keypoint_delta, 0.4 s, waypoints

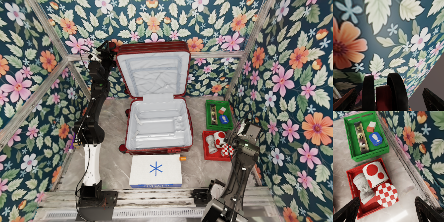R 358 681 369, 29 75 60, 89 2 -45, 83. L -320 397 796, 19 -45 87, -11 -89 -44, 93. Camera 897, -1 77 64, 100 2 0

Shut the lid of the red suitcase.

R498499498479493505498487529 L499501500500496497499504501
